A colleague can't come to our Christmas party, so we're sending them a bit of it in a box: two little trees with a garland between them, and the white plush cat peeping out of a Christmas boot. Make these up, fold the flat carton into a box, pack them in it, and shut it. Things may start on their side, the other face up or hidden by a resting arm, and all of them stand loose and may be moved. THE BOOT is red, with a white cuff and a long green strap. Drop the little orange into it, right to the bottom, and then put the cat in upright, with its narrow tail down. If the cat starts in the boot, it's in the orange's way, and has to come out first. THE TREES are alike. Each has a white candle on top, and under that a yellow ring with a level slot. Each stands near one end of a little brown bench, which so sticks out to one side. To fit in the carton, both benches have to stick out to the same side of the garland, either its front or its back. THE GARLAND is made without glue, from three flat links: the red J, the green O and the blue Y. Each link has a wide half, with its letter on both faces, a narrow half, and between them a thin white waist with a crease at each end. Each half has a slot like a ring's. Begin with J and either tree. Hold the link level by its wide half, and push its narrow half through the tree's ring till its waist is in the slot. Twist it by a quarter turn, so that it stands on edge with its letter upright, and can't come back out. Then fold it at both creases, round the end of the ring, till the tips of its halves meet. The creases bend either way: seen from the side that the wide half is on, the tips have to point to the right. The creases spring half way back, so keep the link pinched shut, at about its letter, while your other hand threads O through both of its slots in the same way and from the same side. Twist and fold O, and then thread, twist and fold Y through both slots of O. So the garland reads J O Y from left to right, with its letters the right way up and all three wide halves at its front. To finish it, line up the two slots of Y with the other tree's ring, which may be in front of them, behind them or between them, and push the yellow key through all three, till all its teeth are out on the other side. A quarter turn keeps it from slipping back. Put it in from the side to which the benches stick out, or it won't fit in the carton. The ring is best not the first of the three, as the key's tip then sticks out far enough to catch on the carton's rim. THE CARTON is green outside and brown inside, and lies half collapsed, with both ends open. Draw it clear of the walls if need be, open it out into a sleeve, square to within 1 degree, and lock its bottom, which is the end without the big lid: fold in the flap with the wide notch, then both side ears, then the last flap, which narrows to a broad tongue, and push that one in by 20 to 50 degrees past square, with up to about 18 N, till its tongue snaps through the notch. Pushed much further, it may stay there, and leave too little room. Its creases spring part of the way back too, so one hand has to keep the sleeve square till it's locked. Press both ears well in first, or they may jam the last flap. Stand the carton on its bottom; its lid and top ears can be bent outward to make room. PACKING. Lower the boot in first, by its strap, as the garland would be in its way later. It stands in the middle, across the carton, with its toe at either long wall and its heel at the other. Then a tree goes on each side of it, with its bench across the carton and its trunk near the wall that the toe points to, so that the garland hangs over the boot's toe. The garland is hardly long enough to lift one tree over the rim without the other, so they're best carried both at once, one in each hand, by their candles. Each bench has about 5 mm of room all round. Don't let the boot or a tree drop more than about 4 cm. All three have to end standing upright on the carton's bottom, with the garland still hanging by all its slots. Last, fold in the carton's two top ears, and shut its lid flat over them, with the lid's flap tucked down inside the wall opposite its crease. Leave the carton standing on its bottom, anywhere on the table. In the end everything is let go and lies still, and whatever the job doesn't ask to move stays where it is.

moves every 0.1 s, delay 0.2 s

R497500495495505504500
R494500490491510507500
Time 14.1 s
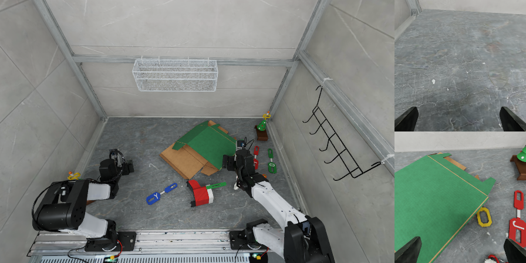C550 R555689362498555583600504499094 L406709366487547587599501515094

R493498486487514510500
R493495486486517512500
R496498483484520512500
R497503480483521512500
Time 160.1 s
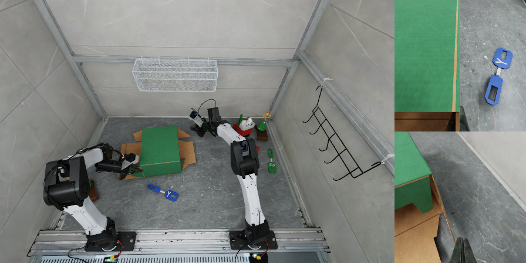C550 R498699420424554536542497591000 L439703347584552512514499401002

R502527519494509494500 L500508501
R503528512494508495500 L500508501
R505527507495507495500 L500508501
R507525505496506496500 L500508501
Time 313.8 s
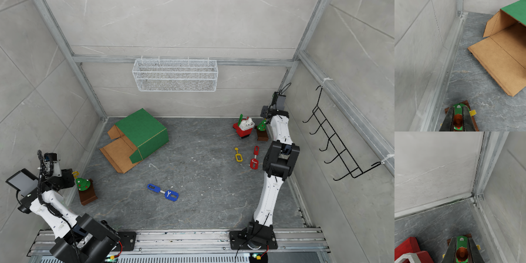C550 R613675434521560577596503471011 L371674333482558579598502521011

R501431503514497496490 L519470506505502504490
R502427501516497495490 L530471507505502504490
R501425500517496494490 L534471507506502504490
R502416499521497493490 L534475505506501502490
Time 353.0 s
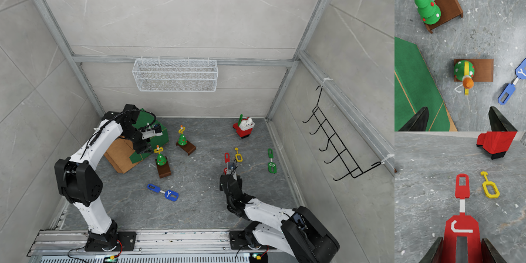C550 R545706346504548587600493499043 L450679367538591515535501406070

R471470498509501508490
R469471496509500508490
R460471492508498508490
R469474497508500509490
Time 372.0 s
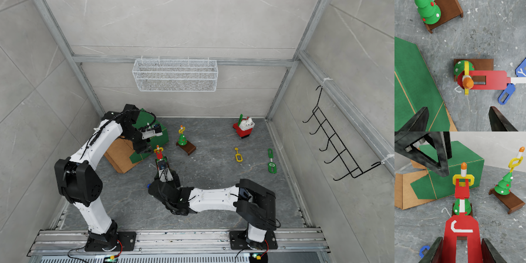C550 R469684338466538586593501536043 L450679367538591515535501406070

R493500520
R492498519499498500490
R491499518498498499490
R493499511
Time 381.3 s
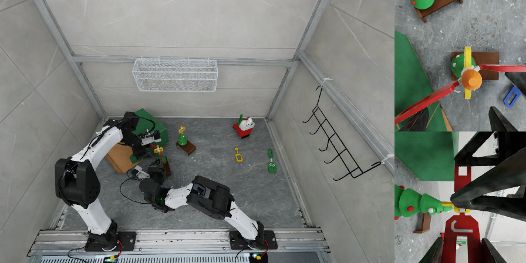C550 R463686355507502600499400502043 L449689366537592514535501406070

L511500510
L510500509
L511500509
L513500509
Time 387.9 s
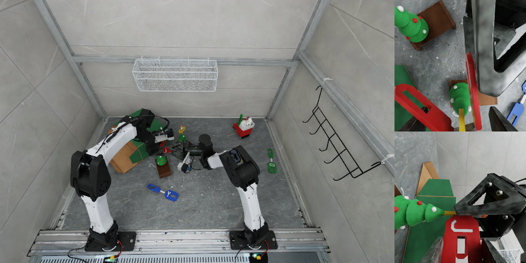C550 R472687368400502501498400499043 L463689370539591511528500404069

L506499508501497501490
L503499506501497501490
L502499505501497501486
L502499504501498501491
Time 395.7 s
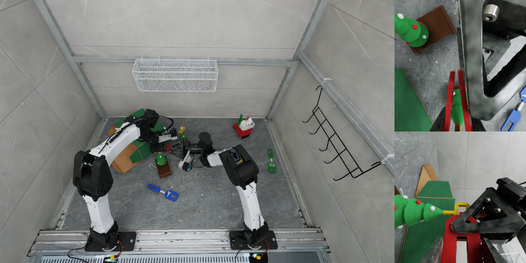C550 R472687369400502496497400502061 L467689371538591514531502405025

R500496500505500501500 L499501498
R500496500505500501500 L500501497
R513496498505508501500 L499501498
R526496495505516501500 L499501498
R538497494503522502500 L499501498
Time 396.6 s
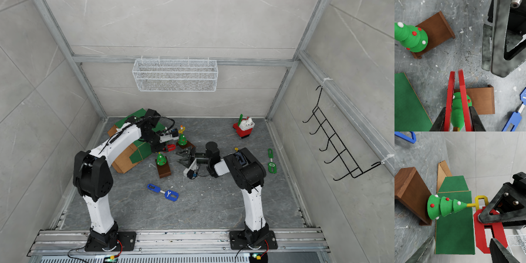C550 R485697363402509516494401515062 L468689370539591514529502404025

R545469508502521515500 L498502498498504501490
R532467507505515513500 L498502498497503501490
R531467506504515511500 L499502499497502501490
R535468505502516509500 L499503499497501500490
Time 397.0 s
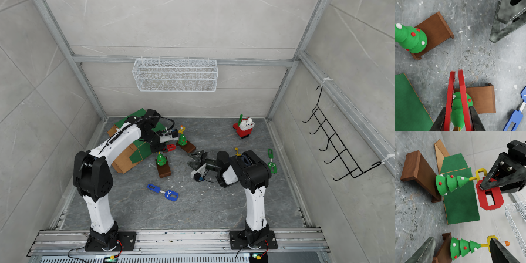C550 R500698364407505537506404527062 L468688370539591513525503403025

R529472503503513507500 L499503500
R533474505501514507500 L499503501
R536478505499515507500 L499504501
R529480503500512506500 L499503501
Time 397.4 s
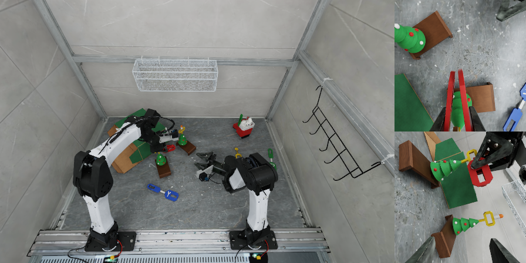C550 R508697363412505547512407534062 L468688369538592512525503403025

R533480504499515507500 L499503501
R535481504498516508500 L499503501
R529482502500513507500 L499503501
R527479505502512506500 L499504501
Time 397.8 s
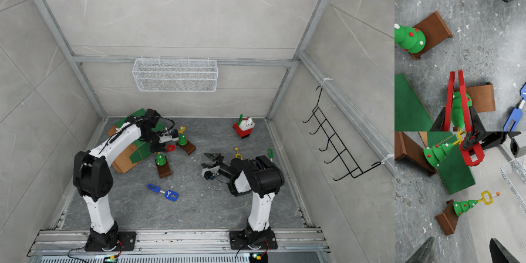C550 R518699362418509557521413544062 L468688369538592512524503403025

R522477506504511506500 L500503501
R524479504503511506500 L500503501
R526481504502512506500 L501503500
R526482504502512506500 L501503500
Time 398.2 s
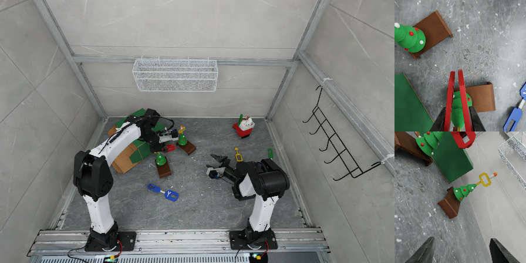C550 R526700362425511565531419549062 L468688370539592512525502403025

R526481503503512506500 L501503500
R526482503503512506500 L501503501
R526482504503512506500 L501503501
R526481504504511506500 L501503501
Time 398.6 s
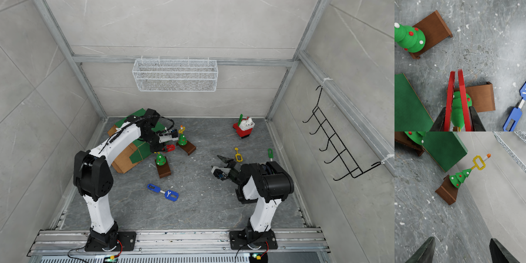C550 R533701361432514572541425553062 L468688369539592512525502403025

R526479504504511506500 L501503500
R526480504504512506500 L501503500
R525480503504512506500 L500503500
R533484503502515508500 L500503500
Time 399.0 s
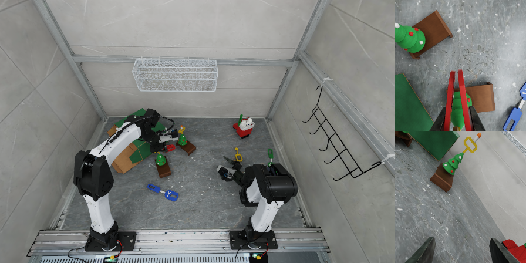C550 R541702361440516578551432553062 L468688370539591511525502403025

R541487502500518510500 L500503500
R533484503503514508500 L500503500
R533482503503514508500 L500503500
R536481504504515509500 L500503500
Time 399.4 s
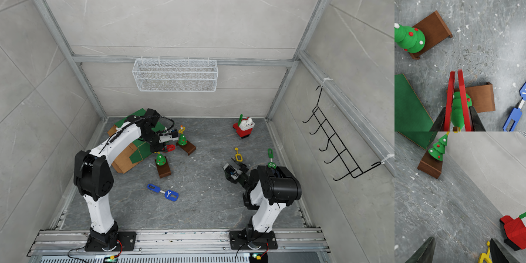C550 R552705360452520586566443550062 L468688370539591511525502403025

R530480503505513506500 L500502499
R533484502504514507500 L500502499
R537485502503515508500 L499502499
R531485502504513506500 L500502499
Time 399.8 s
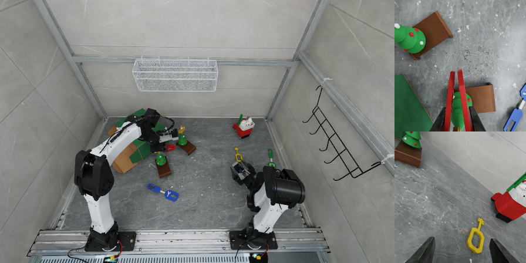C550 R560705360462521590577453543062 L468689370539591511525501403025

R534487502504513507500 L500502499
R536488501503514508500 L500502499
R530488502504512505500 L500502499
R532490501504512506500 L500502499
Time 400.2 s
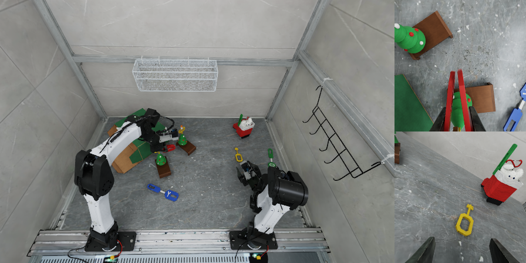C550 R572706359475522594588464531062 L468689370539591511525501403025

R534493500503513507500 L500502498
R530492501504511505500 L500502499
R533489502505512505500 L499502499
R537488503505513505500 L499502499
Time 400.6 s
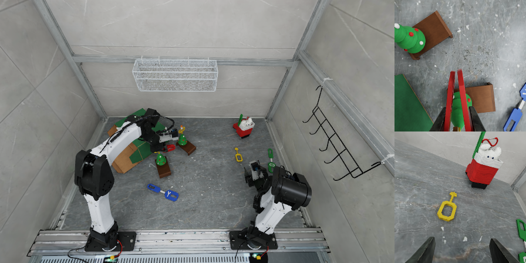C550 R582709358487525596595475519062 L468689370539591511525501403025

R532486504506511503500 L500502499
R536488504502511503505 L500502499
R538492503498512505500 L499502499
R532490504498510502500 L499502499
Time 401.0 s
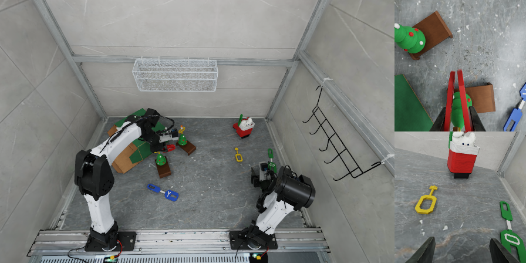C550 R590710357496526596598485508063 L468689370539591511525501403025

R533491503497509503500 L500502499
R530496502495509503500 L499502499
R533496502495509504500 L499502499
R524492503498506501500 L499502499
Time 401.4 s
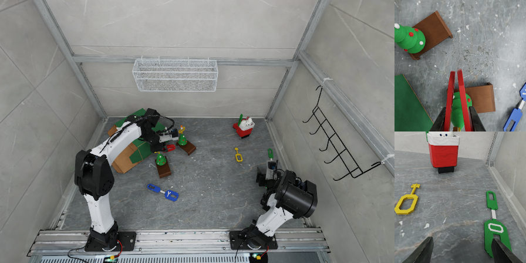C550 R600711357505533594600493497066 L468689370539591511525501403025

R521491503499505500500 L499502499
R519490504499505498500 L500502499
R521487505500505497500 L499502499
R522484506502505496500 L499502499
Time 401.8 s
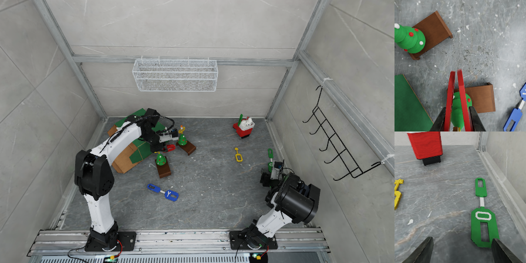C550 R605714355508542591600501491066 L468689370539591511525501403025

R521483506502504495500 L500502499
R520483506503504495500 L499502499
R519482507503503494500 L499502499
R520481507503503494500 L499502499
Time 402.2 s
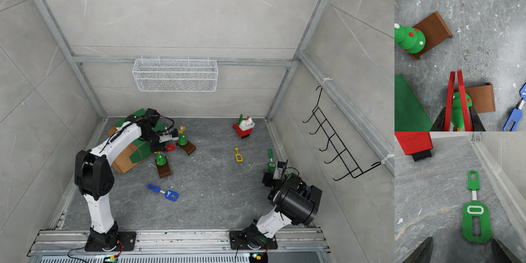C550 R609715355510546588599505486066 L468689370539591511525501403025

R518480508504502493500 L500502499
R515479508505502492500 L500502499
R513478508506501492500 L499502499
R512478509506500491500 L499502499
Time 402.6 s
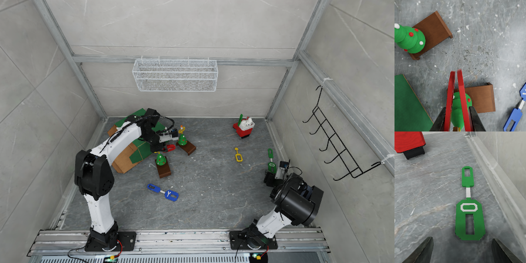C550 R611715355511549587598507483066 L468689370539591511525501403025

R512477509507500491500 L500502499
R512476510507500490500 L499502499
R512476510507500490500 L500502499
R512476510507500490500 L499502499
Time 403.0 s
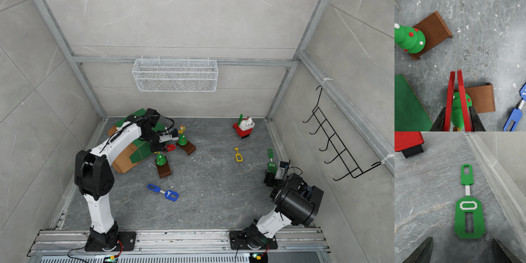C550 R611716354511550586598507483066 L468689370539591511525501403025

R512476510507500490500 L499502499
R512475510507500490500 L500502499
R512476510507500490500 L500502499
R511478509507499491500 L500502499
R509481508506499492500 L499502499
R508482507506499492500 L499502499
R508482508506499492500 L500502499
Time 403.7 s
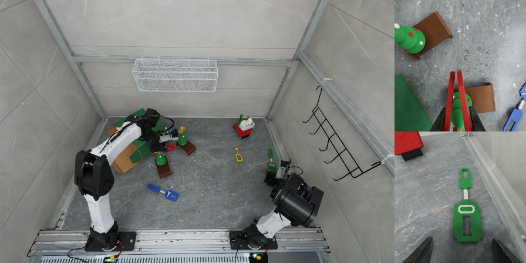C550 R612714355513548587598506482066 L468689370539591511525501403025

R508482508506499492500 L499502499
R508482508506499492500 L499501499
R508482508506499492500 L499502499
R508482508506499492500 L500502499
R507483507505499493500
R506487505504499494500
R503492503502500496500
R501496501
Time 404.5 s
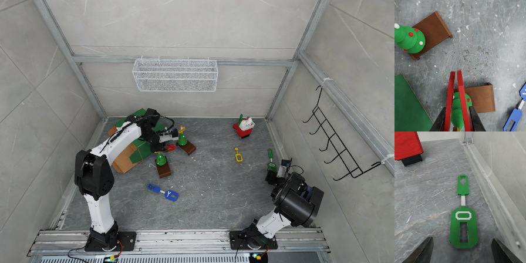C550 R613711357514544589599502483066 L468689370539591511525501403025

R501497500 L499501499
R501497500
R501498500
hold
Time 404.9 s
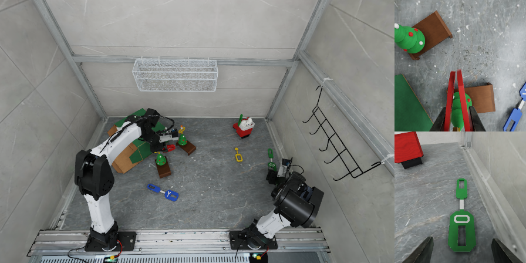C550 R613710357515543589599501483066 L468689370539591511525501403025

hold
R501507507
R502514513
R503518515
R502518513
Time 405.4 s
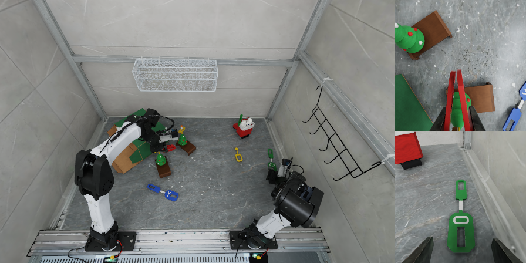C550 R614711358516543589598500483066 L468689370539591510525501403025

R502513510
R502510509
R501509507
R500509505
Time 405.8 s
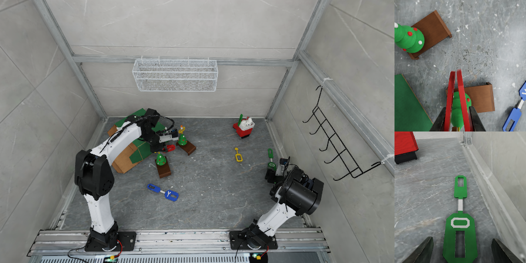C550 R615717361516544589599499483066 L468689370539591510525501403025

R499510504
R498512502
R498513502
R498510501
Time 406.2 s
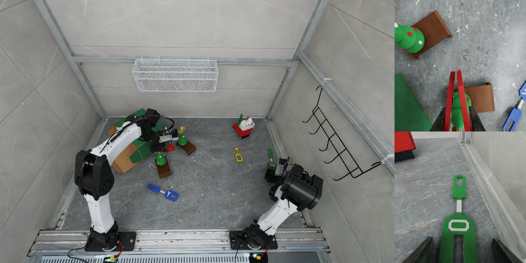C550 R615719362516543589598499483066 L468689370539591510525501403025

R498508501
R497506500
R497507500
R497507500
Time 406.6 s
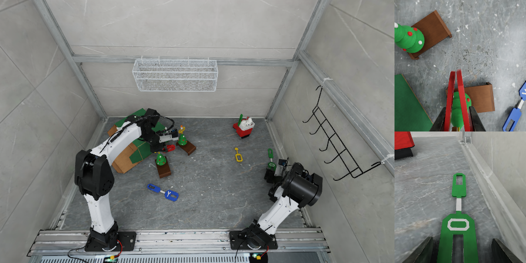C550 R616720363516542589598498483066 L468689370539591510525501403025

R497507500
R497507500
R496508499
R496508499
R496508499
R496508499
R496508499499500503500
R496507499
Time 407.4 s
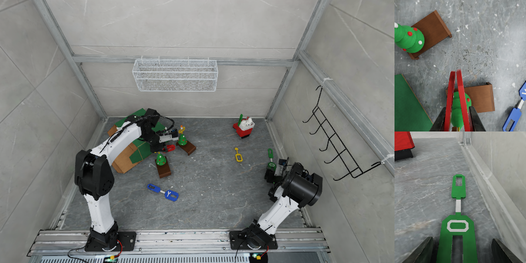C550 R616720363517542589598498483066 L468689370539591510525501403025

R497507499
R497507499
R496507499
R496506498
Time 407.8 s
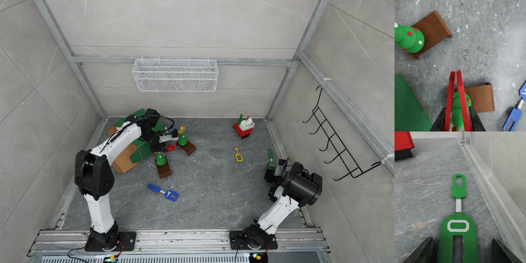C550 R616720363517541590598498482066 L468689370539591510525501403025

R496507498
R496507498
R496507498
R496507498
R496507498
R496506498
R496506498498499502500
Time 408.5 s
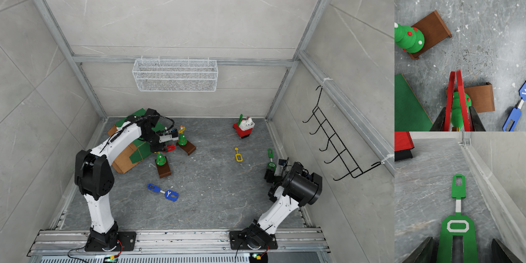C550 R616720363517541590598499482066 L468689370539591510525501403025

R496506498497499502500
R496506498497499502500
R494508497498499502500
R493510496498499502500
R493510496497499502500
R493510496497499502500
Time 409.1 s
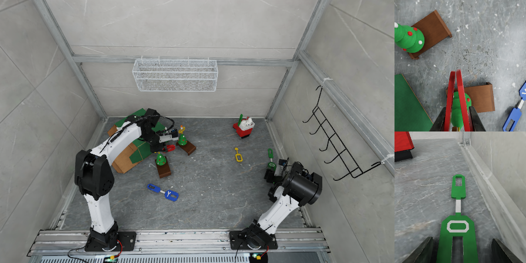C550 R616720363517540590598499482066 L468689370539592510525501403025

R493510495496500502500
R494510495496500502500
R494510494496500502500
R495510494496500502500
